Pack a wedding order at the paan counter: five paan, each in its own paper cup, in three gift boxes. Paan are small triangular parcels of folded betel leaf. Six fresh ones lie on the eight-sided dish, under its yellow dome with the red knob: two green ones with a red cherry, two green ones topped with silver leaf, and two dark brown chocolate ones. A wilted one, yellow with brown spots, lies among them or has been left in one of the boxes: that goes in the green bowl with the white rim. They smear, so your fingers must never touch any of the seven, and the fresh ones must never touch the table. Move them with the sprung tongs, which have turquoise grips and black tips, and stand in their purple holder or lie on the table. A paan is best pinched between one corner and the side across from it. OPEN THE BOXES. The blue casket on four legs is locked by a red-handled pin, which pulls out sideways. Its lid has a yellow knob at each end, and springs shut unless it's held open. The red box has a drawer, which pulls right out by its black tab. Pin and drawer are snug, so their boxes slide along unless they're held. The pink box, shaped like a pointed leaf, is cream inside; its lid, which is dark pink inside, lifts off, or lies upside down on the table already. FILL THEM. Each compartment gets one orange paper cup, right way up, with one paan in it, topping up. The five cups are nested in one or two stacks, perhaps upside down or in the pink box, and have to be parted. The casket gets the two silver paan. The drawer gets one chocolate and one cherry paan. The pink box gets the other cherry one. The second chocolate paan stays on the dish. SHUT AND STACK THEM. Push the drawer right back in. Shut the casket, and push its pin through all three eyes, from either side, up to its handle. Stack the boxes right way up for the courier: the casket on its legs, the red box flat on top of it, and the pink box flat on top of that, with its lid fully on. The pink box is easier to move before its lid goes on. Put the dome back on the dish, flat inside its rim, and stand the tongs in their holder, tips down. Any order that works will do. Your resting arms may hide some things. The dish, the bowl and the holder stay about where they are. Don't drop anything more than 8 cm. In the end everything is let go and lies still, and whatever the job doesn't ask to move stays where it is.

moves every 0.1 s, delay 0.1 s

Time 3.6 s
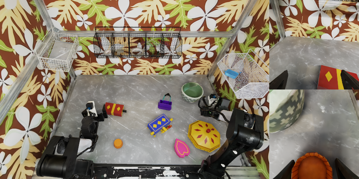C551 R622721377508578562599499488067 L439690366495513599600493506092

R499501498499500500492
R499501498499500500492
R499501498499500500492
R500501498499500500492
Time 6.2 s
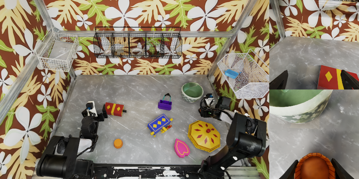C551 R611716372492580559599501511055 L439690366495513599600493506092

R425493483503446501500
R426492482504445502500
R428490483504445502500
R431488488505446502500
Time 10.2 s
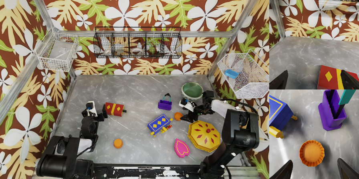C551 R574709361443578526542501591076 L439690366495513599600493506092

R503470446490530494500
R526476445489535494495
R541483445489536494495
R555495447488533494492
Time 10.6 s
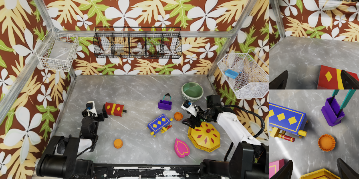C551 R574695346454580538562499579074 L439690366495513599600493506092

R560503448488529494492
R564510454489524495492
R564515458490520495492
R551516467492514496492
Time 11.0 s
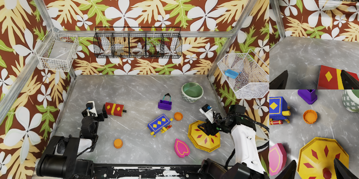C551 R596692334472584547586500551062 L439690366495513599600493506092

R536514475494509497492
R518510485496503497492
R507507491497500498494
R502506494497499498500
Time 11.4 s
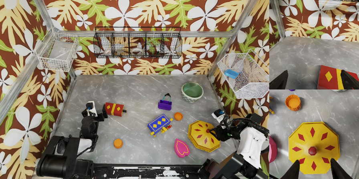C551 R607694328479586547592500540051 L439690366495513599600493506092

R501506494497499498500
R501506495497500499500
R501506495497500499500
R501505495497500499500
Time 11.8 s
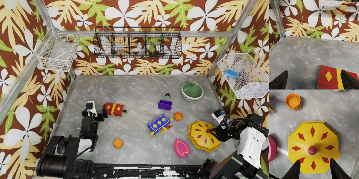C551 R607694328479586546591500541050 L439690366495513599600493506092

R501505495
R500504496
R500503498
R499502499
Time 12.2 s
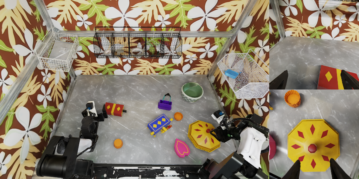C551 R608695327480587545591500541050 L439690366495513599600493506092

hold
hold
hold
hold
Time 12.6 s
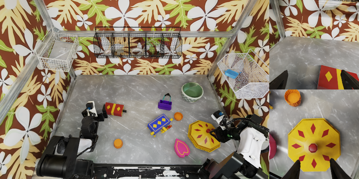C551 R608696326480588544591500541050 L439690366495513599600493506092

R500509507502500499500
R499518514503501498500
R499522517503501498500
R499520519503501497500
R501516517503502498500
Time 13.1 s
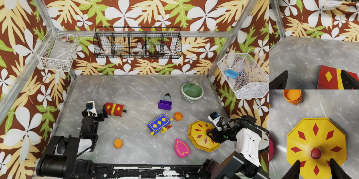C551 R605702328479588543591501542050 L439690366495513599600493506092

R499515514502501498500
R501509510
R503503509
R504499507502502499500
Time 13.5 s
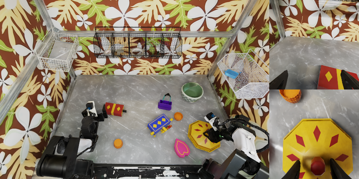C551 R604707330479588543590501543050 L439690366495513599600493506092

R503499506
R502499505501501499495
R502498505502501499495
R502498504502501499490
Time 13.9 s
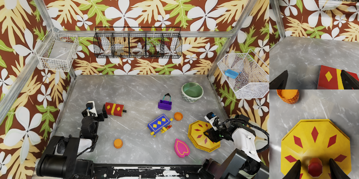C551 R605707331480588543591500542047 L439690366495513599600493506092

R502498503501501499490
R501499502501500500490
R500499501500500500490
R500499500500500500490
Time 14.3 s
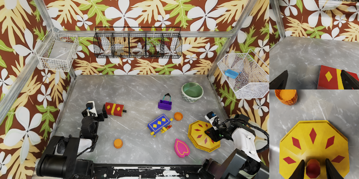C551 R605707331481587544591499541032 L439690366495513599600493506092

R500499500500500500490
R500499500500500500490
R500499500500500500490
R500499500500500500490
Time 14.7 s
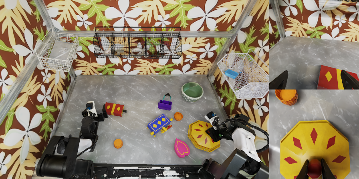C551 R605707331481587544591499541020 L439690366495513599600493506092

R500499500500500500495
R501493501501500499495 L511502486487507501486
R501486502502500498495 L522503472474513502486
R501485501501500499505 L531505459463518503492
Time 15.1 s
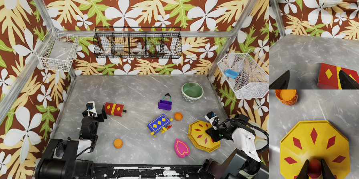C551 R605707331481588544591499541019 L440689364497517598600493505082

R500484500 L536519454454521505500
R499484499500500501500 L537547445442521509500
R497484497 L537559434436522512500
R499478498499500501500 L536555427437522514500
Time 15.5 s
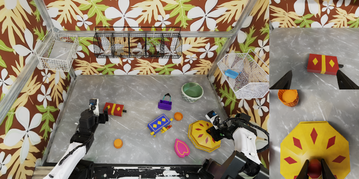C551 R605704331481588544591500541019 L450685357512543589599495489078

R500473499499501501500 L531544426442520515500
R486468503 L526542427446518518500
R471467505 L522539428448516519500
R457467508500500500500 L520537431452514521500
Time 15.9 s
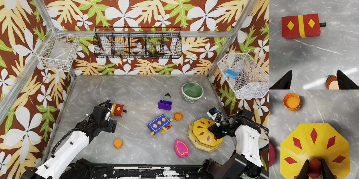C551 R603696332481588543591500542019 L463697340519585550594498467078

R454467510500502500500 L519533436456512522500
R451472515501504500500 L515527450467509518500
R448476519502505500500 L511521464476506514500
R441482523503506500500 L504508480487502508500
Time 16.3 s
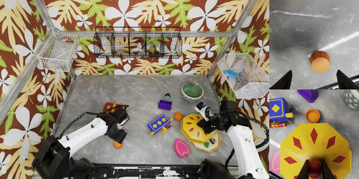C551 R584688335477588541587499550019 L472709323504599509587501451078

R437484529505507501500 L500499489493500504500
R435486536505508502500 L498495493496499502500
R434486540506508502500 L498494494496499502500
R434486546507507502500 L498495494497499502500
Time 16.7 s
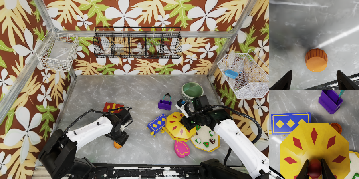C551 R560687339476590536583500555019 L473712321500600504587502451078

R433485549508505503500 L499495495497500501500
R434487553507503503500 L499497495497500501500
R434488554507501503500 L498498496
R436491557506500503500 L499499497
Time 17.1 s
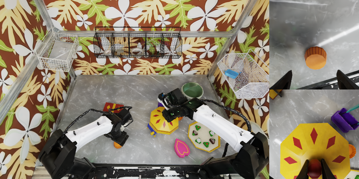C551 R538687350476591535582500557019 L473710320500600502587501451078

R439493558506499503500
R445497562505498503500
R449501564505497502500
R456506564505496502500
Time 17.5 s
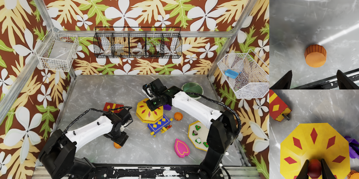C551 R518689368474590535581500559019 L473710320499600501587501451078

R463511561504495501500
R475520558504495501500
R483528557504495502500
R495532543503497501500
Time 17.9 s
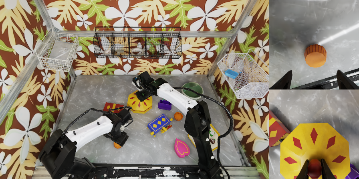C551 R505695387472589537579499562019 L473710320499600500587501451078

R499531531504498502500
R499523516504498501500
R497516510504497502500
R496510508503497502500
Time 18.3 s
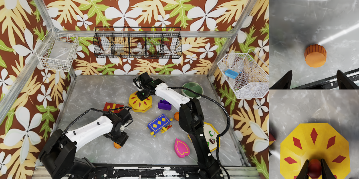C551 R507706394473590536579499561019 L473710320499600500587501451078

R496506508503498502500
R497503508503498502500
R497504508503499501500
R498504507503499501500
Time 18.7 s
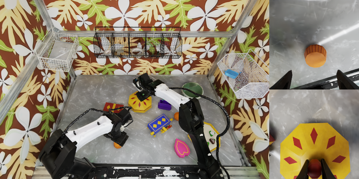C551 R506707394472589536578499562019 L473710320499600500587501451078

R498504507
R499505506
R499504504
R499502502
